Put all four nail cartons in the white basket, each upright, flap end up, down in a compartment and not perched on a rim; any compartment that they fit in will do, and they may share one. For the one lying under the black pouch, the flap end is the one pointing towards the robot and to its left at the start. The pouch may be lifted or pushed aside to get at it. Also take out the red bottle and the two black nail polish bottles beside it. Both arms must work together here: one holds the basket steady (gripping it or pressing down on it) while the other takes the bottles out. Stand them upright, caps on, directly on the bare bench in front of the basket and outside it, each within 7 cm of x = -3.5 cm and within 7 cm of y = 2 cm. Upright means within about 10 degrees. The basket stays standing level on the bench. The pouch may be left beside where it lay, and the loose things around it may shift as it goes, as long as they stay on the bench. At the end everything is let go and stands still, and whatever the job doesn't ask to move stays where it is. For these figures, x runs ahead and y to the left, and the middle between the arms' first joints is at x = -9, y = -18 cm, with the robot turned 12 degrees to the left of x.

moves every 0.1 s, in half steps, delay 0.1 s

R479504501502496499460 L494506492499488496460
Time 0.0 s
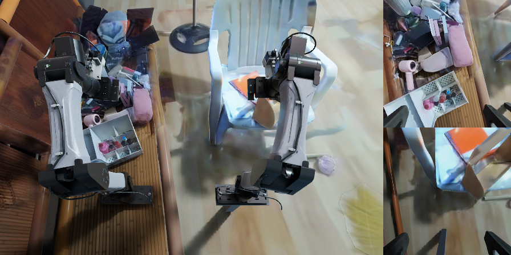C560 R562642364497589546600503500092 L425641364501588547600500498092

R458510502504492499460 L487510485498474491460
R435516499506484499460 L483516477496466491460
R424512492508482500478 L480512471498462489477
R420508489510482500489 L479508466500462492488
R448500494510490500500 L484500473503470495500
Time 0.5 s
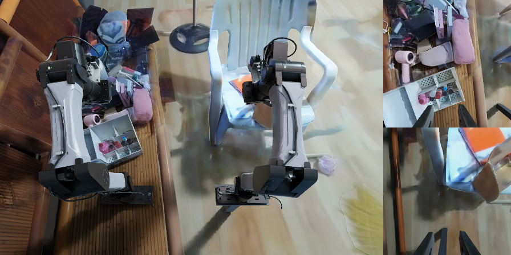C560 R551647364492589544599503512032 L423645362500590543599495511031

R450504496510490500500 L483502475503472495500
R441508496510486502500 L481506475501470494500
R422514491508480502500 L478510472499466494500
R438506493508484502500 L483504477501472496500
R441504496510486502500 L483502475501472496500
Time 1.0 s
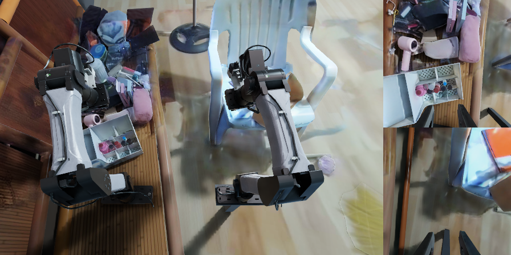C560 R534652361484589543596503529032 L421648357497591541595491529030

R437506495510484502500 L482504473501470496500
R422510491510478502500 L481508469499466494500
R438506493509484504500 L484506473501470496500
R439506496509484504500 L486506474501470496500
R435506497509482504500 L484508472499468496500
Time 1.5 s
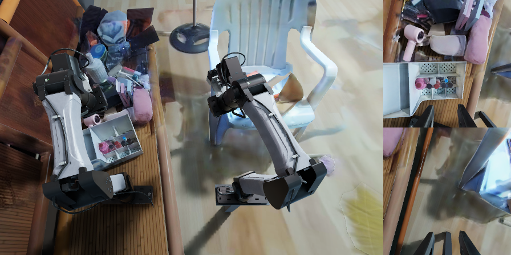C560 R522655359478589541590503543032 L418650354494592539590488543030

R421510493507478504500 L481510469499466494500
R435508495507482504500 L484506473499470496500
R436516499505484503500 L486506472499470496500
R431520498503482503500 L486508472497470495500
R417524494503476503500 L484512465498466493500
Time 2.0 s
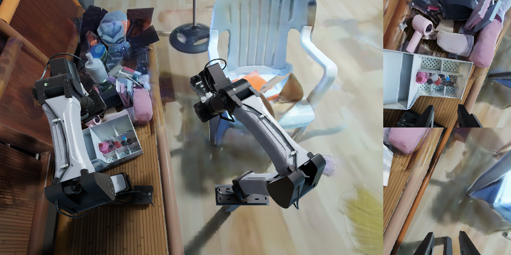C560 R507658356470587539581502559032 L416653350491593536580485558030

R433518498503482503500 L487508468497472495500
R433518498503482503500 L487508468497470495500
R427518497503478503500 L488508466495470495500
R414524492504472501500 L487514462494466492500
R432518494504478501500 L490510465495472495500
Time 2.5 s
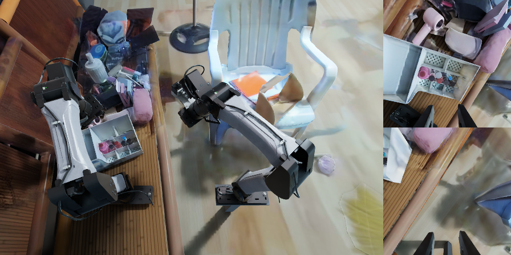C560 R494663354465587533572502570032 L413655348490594534569483570030

R432516494503478503500 L490512463493472494500
R425514494503474503500 L491512461493470494500
R412518489503470503500 L489516458492466492500
R428510493505474503500 L493512461493472494500
R423498496506474508500 L493512461493470494500
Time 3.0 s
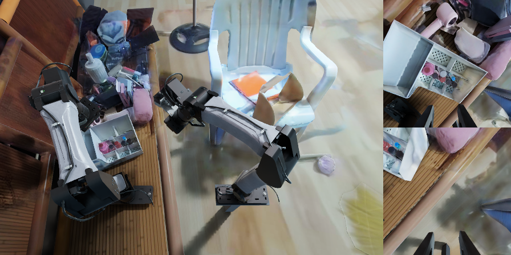C560 R480671350464590525558501581032 L410658344489595529555481582030

R413492495506472510500 L493512459494468492500
R398500490504466509500 L490514456492466492500
R418498489502472509500 L495512462491474494500
R421500487502472509500 L495512462491474494500
R415498488502472509500 L495514460492470492500
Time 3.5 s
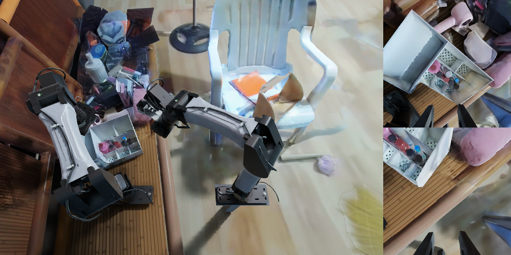C560 R468675349461590521547500589032 L408659341488596526541481589030

R398504486502466509500 L492518455490464489500
R419502487500474508500 L497512460492472492500
R421502487500474508500 L499512461492474492500
R416500488502474511500 L497514460492472492500
R398504486502472511500 L496518456490468489500
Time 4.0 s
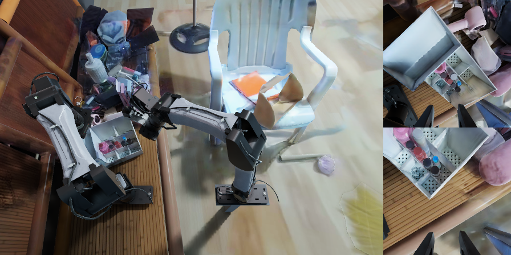C560 R455679347458590515533499594032 L405662338488597523525481595030

R419504485500476508500 L501514463492474492500
R421510487500480508500 L499514461492472490500
R420514491500482508500 L498518458490466489500
R419514493500482508500 L496518456491466487500
R419524493498484508500 L497522454489462485500
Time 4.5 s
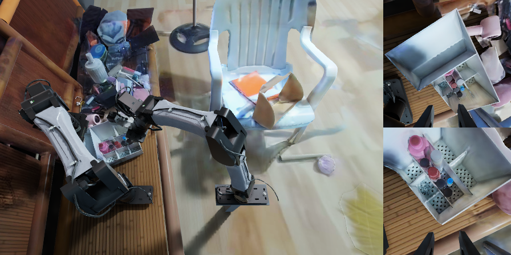C560 R441683345456589511522499597032 L402665333488598519507482598030

R421528495498486508500 L493526451489458485500
R420534499498490508500 L490532448488452483500
R420542499498492508500 L488534448488452481500
R433540496496492507500 L485538451490454483500
R441532496496494507500 L486544455492458484500
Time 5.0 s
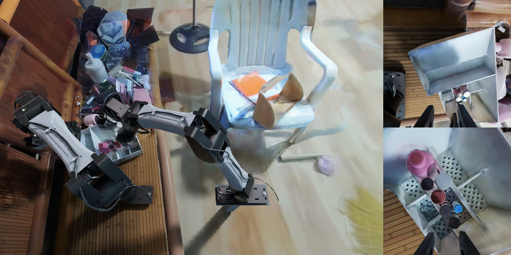C560 R429693346456590509517499598032 L397669325490599512478486597030

R456512496498494508500 L495532470495472488500
R464496495498496508500 L497532479496480491500
R473490493498496508500 L500532484498486493500
R477490492498496508500 L503536480498488493500
R481496491497496505500 L504528484499490496500
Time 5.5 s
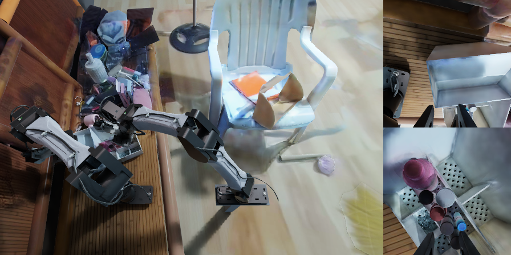C560 R425696346456589509517499599032 L395676320494600507463491592030

R481498491497496505500 L507520489499492496500
R483498492497496505500 L509516490499494496500
R489500493 L513516489499496496500
R495500497 L513516487499496496500
L515514487
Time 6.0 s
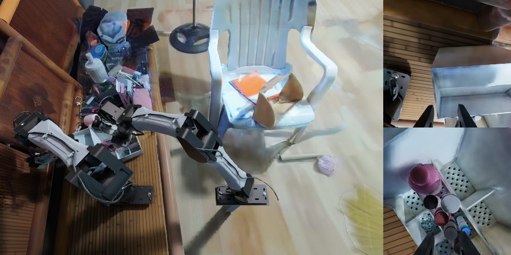C560 R423696345454588507515500599032 L395681318496600506460493591030

L515512489499496498500
L513506491
L510502492
L510498494
L510498492
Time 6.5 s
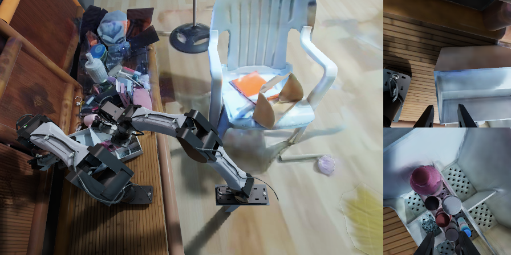C560 R423696345453588506515501599032 L396683318497600505459494591030

L512498493
L510498492
L510500492
L510500494
L510502494
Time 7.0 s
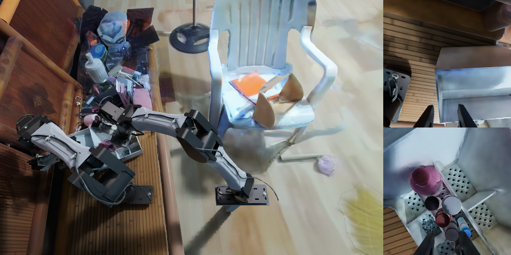C560 R423696345453588506515501599032 L396683317496600506459493591030

L507500496
L505500495
L503500497
hold
hold
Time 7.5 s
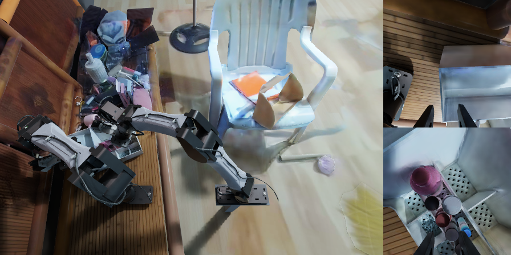C560 R423696345453588506515501599032 L397683317498600505458495591030

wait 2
R494506501 L496508501502500500500
R487512501 L492518500503500503500
R490512500 L491516502
R490516498 L488516505505502505500
R491514496 L483512510506504508500
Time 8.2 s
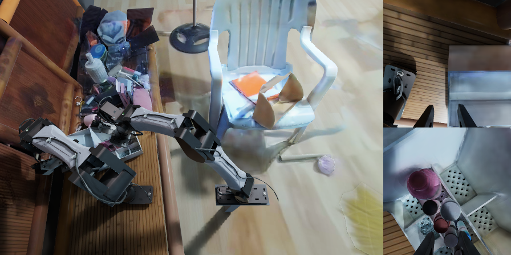C560 R422698346453588506515501599032 L398685315500600504456497590030

R487514495 L484516508506504508500
R491510494 L483512510506504508500
R489510493 L486510509505504505500
R491512494 L488510507505504505500
R491516494 L490514506505504503500
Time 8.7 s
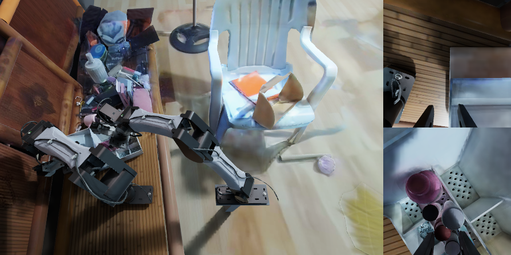C560 R420699346453588506514501599032 L398688314500600504455497589030

R493512494 L490510508505504505500
R495508495 L487504511505504505500
R497504495 L485500513506506508500
R499504496 L485500513507506506500
R499502498 L487500513507506506500
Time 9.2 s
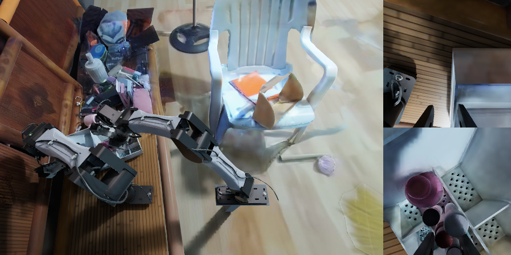C560 R419701345453588506514501599032 L399689314500600503455497589030

R500504498 L487500511505504505500
R500504500 L489500510505504505500
R502504500 L494500509
R503504503 L497500505
hold
